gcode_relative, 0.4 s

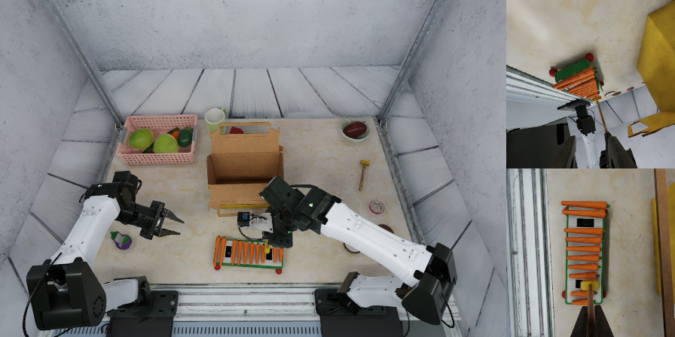R 146 -59 187, 5 42 -90, 100 -5 3, 6. L 182 195 160, 0 -72 -70, 91 -29 30, 30. Camera -140 -36 950, 55 1 -83, 0 -100 -2

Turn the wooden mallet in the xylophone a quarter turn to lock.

T1 G91 G1 X-0.5 Y0.0 Z-0.3 A-0.1 B0.1 C0.3 S0.0
T2 G91 G1 X0.0 Y0.0 Z0.0 A0.0 B0.0 C0.0 S30.2
